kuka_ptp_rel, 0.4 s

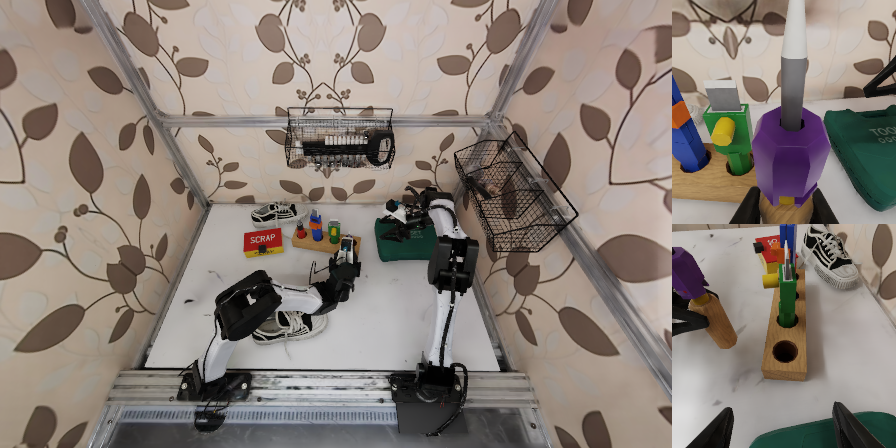R joints -7 135 121 -76 -58 -89, 472 -213 157, 10 85 -52, 99 -13 -2, 68. L joints -58 123 69 40 -48 -10, 393 -86 143, 97 -16 -17, -16 -99 0, 30. Camera -123 -57 912, 63 1 -77, 1 -100 -1

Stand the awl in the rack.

R: GRIP(67.8)
L: PTP_REL {A1 4.04, A2 4.38, A3 9.41, A4 -2.80, A5 4.68, A6 2.43}
L: GRIP(0.2)
